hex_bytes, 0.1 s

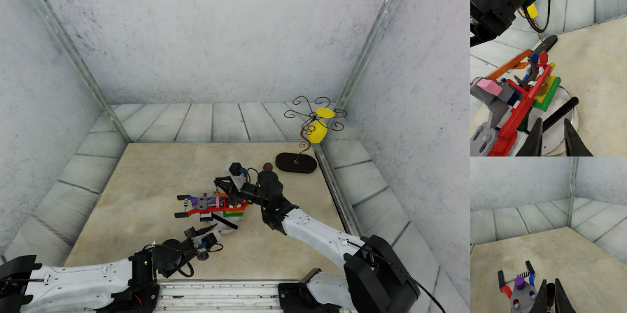R -57 529 351, -91 8 42, 42 0 91, 9. L -64 634 227, 71 25 66, 52 45 -73, 19. Camera 792, 0 75 66, 100 0 0

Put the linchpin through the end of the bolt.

7EB7FD7FC7FA7FC809FFF800800800800800800CEE
